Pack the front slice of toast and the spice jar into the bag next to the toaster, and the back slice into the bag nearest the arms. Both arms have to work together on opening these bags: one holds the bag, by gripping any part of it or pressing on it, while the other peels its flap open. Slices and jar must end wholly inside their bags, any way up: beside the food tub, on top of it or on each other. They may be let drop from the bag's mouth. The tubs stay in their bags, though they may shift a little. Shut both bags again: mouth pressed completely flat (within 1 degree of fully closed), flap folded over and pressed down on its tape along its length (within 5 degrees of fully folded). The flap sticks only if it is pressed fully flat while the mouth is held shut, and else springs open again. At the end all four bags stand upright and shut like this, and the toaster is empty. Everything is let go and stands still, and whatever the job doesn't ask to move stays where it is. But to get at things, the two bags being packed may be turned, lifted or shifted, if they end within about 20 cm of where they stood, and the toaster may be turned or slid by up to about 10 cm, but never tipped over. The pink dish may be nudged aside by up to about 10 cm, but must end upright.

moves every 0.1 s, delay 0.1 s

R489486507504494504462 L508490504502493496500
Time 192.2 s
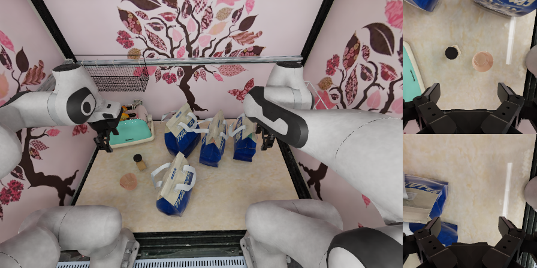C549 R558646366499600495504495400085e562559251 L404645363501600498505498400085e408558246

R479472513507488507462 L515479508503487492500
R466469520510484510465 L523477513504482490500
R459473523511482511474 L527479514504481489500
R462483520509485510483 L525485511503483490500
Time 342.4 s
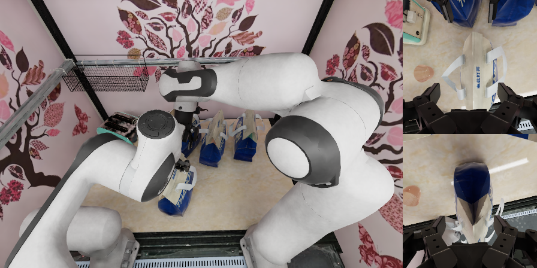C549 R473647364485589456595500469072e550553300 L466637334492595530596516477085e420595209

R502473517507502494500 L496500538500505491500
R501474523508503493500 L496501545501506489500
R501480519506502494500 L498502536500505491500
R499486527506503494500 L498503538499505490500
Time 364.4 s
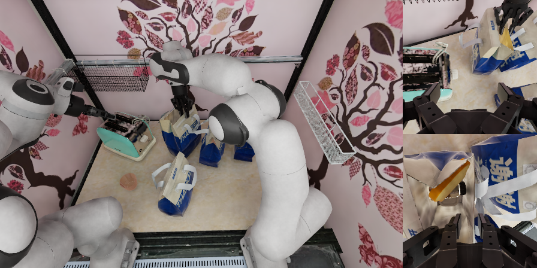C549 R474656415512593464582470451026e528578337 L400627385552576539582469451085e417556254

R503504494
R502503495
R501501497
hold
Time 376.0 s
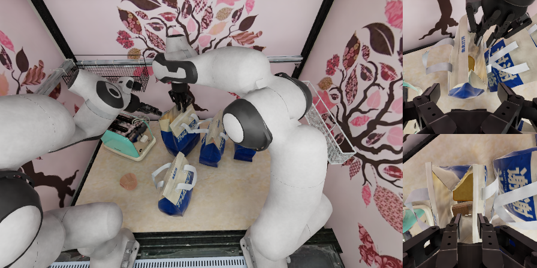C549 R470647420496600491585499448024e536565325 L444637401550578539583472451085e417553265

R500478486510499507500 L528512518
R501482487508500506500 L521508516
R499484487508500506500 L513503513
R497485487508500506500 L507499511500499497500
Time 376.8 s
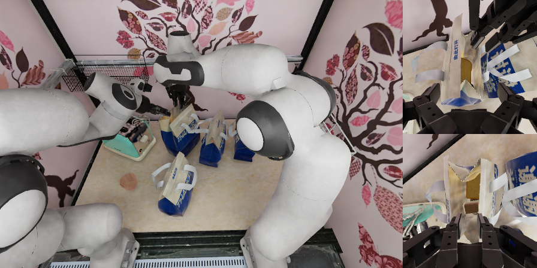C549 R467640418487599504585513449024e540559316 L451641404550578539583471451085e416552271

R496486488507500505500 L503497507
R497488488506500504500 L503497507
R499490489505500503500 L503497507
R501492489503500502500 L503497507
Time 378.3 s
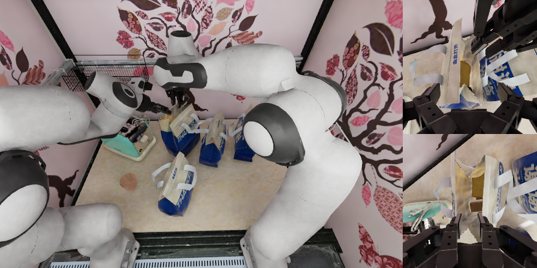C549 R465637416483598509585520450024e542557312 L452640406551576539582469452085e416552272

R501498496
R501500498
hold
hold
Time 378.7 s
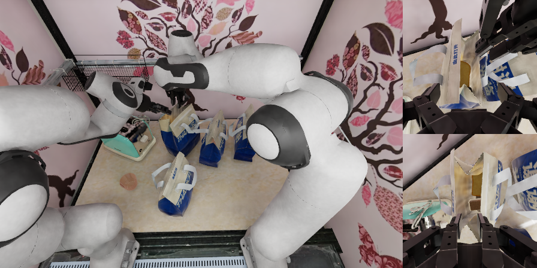C549 R465637415482598510585520451024e543556310 L452640406551576539582469452085e416552272

hold
hold
hold
hold
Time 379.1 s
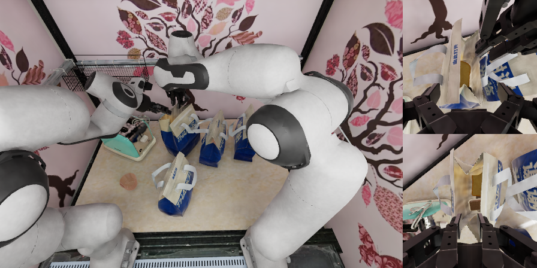C549 R465637415482598510584520450024e543556310 L452640406551576539582469452085e416552272

L499510499
L499519499
R498501501 L499528498
R495503501 L499534497
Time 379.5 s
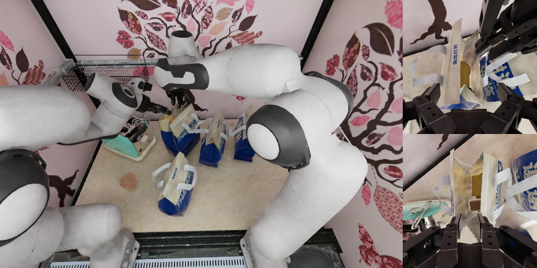C549 R465637415482598510584520450024e543556310 L452641406552576539582469452085e416552273

R493505501 L502534496
R491506502 L506532495
R490508503 L512524493
R490509504 L516518491
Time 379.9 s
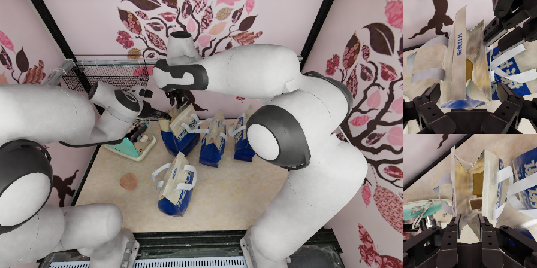C549 R464637414482598510584521450024e543556310 L451649405552576539582468452085e416551277

R489510505 L517515490501500502500
R489510506 L516513489
R488510507 L510519491502500505500
R488510507 L505525493503500507500
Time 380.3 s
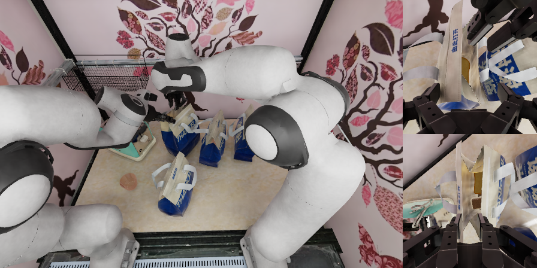C549 R462639414482598510584521450024e542557311 L456652403552575540582469451085e416551278

R488509508 L500530495503500509500
R488508508 L497532495503500509500
R488507509 L497530496503501509500
R490505509 L498522496502501506500
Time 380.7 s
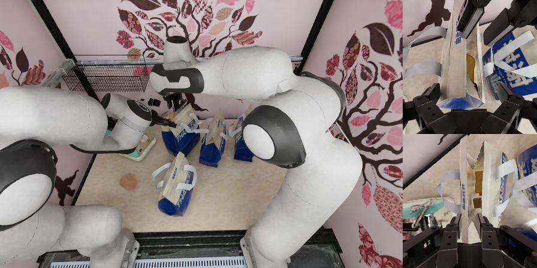C549 R460641413482598510584521450024e541557312 L455659402546577543584478450085e416551280

R492503509 L499518497502501506500
R493502509 L499515497502500505500
R493502509 L499515497502500505500
R493502509 L499516496502500505500
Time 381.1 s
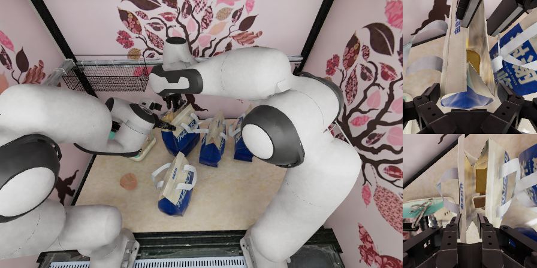C549 R460641413482598510584521450024e541558312 L454662403543578545585482450085e416551283

R493502509 L499517496502500506500
R494502508 L499517496501500506500
R497502507 L500514496501500505500
R500501505 L500511497500500504500
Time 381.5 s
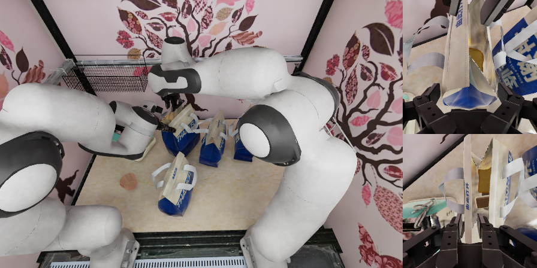C549 R457642415481598510584521450024e540558314 L453665402540579547585486449085e417551285

R503500503 L500508497
R505499501 L500507498
R506498500 L500506498
R506498499 L500506498
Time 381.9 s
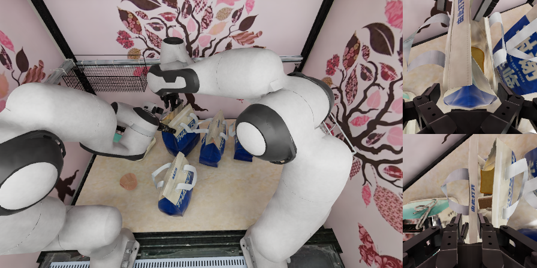C549 R456642416481598510584522450024e539559315 L453666402540579547585487449085e417551286

R506498499 L500506498
R506499499 L500506498
R506499498 L500506497
R505499498 L500506497
R504499497 L500505498
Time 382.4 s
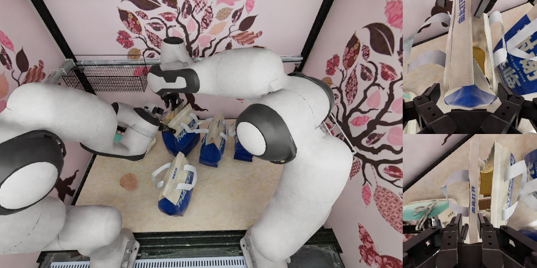C549 R457642416482598511584521450024e539559315 L453666402539579547585488450085e417551286

R504499497 L500504498
R504499497 L500503498
R504499497 L500503498
R503499497 L500502499
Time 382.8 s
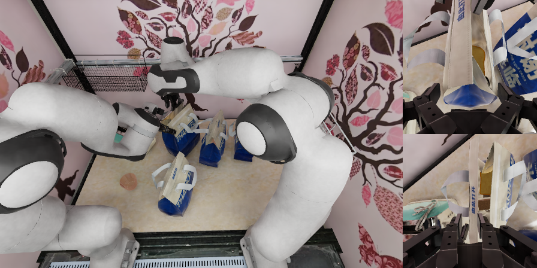C549 R457642416482598511584521450024e539559315 L454667402539579547586488450085e417551286

R503498497 L499502499
R502498497 L499502499
R501497498 L499502499
R501497498 L499502499
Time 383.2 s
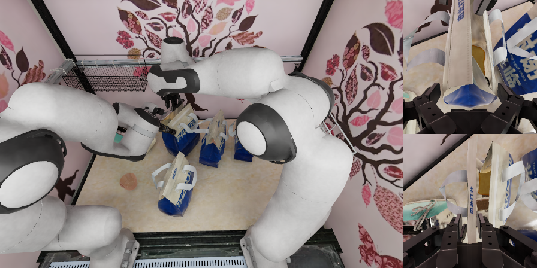C549 R458642416482598510584520450024e539559315 L453667402539580547586488450085e417551286

R501497498 L499502499
R502498498 L500502499
R502498498 L500502498
R502498498 L500502498
R501498498
R501499498
R501499498
R501499498 L499501499500500500460
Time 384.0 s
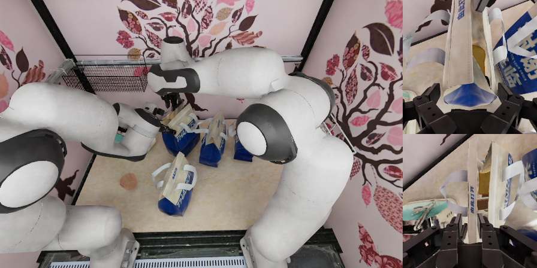C549 R458642416482598510584520450024e539559315 L454667402538580547586488450085e417551287

R501500499 L499500499500500500460
R501500499 L499500499500500500460
R501500499 L499500499500500500460
L499499499500500500460
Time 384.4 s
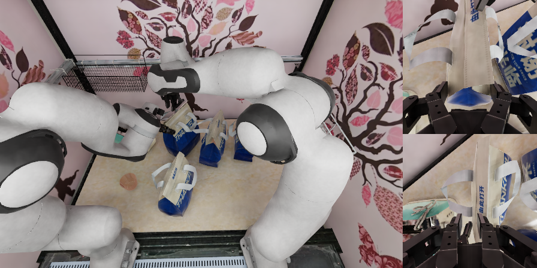C549 R458642416482598510584520450024e539559315 L453667402538580547586489450056e417551287

L499499499500500500460
R503509500 L499499499500500500460
R504518502 L499499499500500500460
R506524503
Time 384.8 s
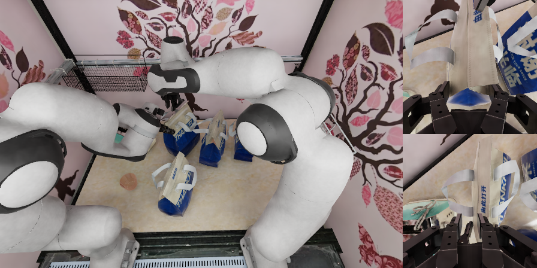C549 R458643416483598510584520450024e539559315 L453667402538580547586489450056e417551286

R506528504
R506528506
R505528506
R504526506502498501500
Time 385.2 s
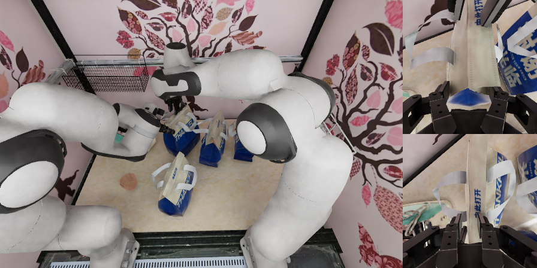C549 R461649415484598509584518448024e539559315 L453667402538580547586489450056e417551286

R502525507503498501500
R498523508503498502500
R496522509503497502500
R496518509502497501500
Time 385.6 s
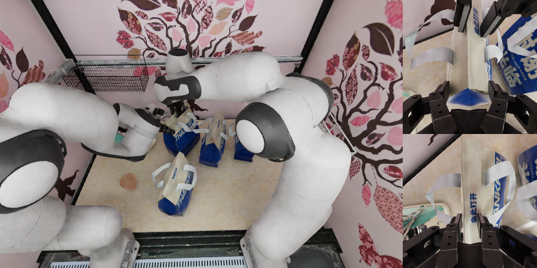C549 R462654416484598509583519448024e539560316 L453667402538580547586489450056e417551286

R496514508502497501500
R496512508502497501500
R496512508502497501500
R497499504502497501500
R498489501502497501500
R499481498502497501500
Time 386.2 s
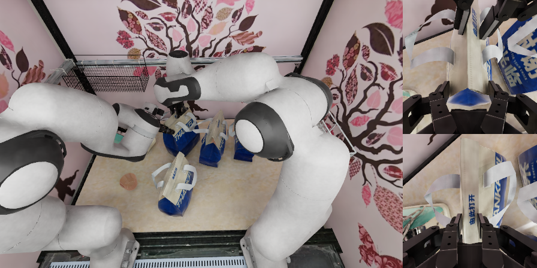C549 R462654416484598509583519448024e539560316 L453667401538580547586489450056e417551286

R499482498502497501500
R501480496
R501482496
R502484496 L502500501
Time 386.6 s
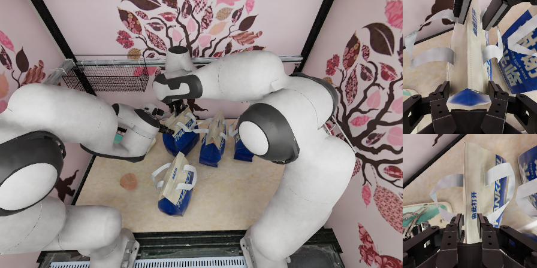C549 R462648415483598511583520449024e540558314 L453667401538580547586489449056e417551286

R502487496 L502500501
R501489497 L502500501
R501490498 L502500501
R500491498 L502500501
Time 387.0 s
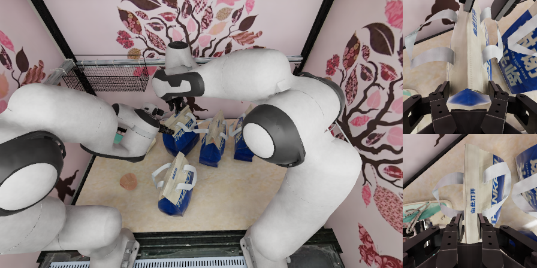C549 R462644413483598511584520449024e542557312 L453667401538580547586489449056e417551286

R500491498 L502500501
R500492499 L502500501
R500494500 L502500501
R499497501 L502500501
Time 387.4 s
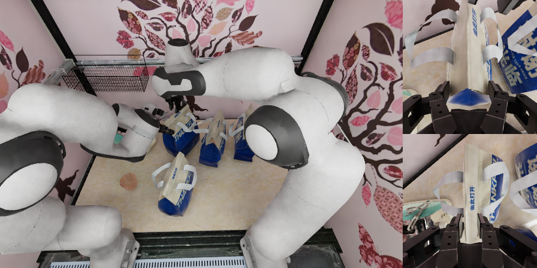C549 R463642413483598511584520449024e542557311 L453667401538580547586489449056e417551286

R499499501 L502500501
L502500501
L502499501
hold
hold
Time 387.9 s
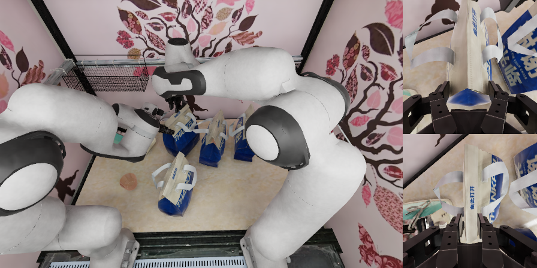C549 R463641412483598511584520449024e543557310 L453667401538580547586489450056e417551286

hold
hold
hold
hold
hold
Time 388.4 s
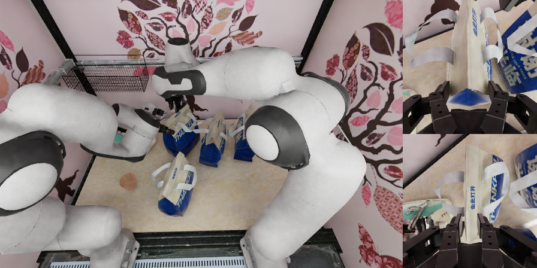C549 R463641412483598511584520450024e542557310 L453667401538580547586489450056e417551286

hold
hold
hold
hold
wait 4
